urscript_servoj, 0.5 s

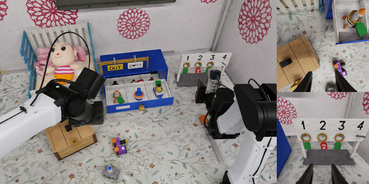R joints -9 105 25 74 -1 -1, 426 -367 114, 99 -13 -10, -13 -99 1, 33. L joints -40 93 76 -50 -10 -34, 305 79 151, 42 -11 -90, -11 -99 7, 43. Camera -119 2 745, 65 -12 -76, -18 -98 0
servoj([-0.1527, 1.8403, 0.4410, 1.2915, -0.0246, -0.0185]) # right
rq_move(163) # right
servoj([-0.7019, 1.6225, 1.3257, -0.8761, -0.1812, -0.5918]) # left
rq_move(137) # left

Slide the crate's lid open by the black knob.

rq_move(160) # right
servoj([-0.6509, 1.5195, 1.1782, -0.9335, -0.3873, -0.9137]) # left
rq_move(134) # left
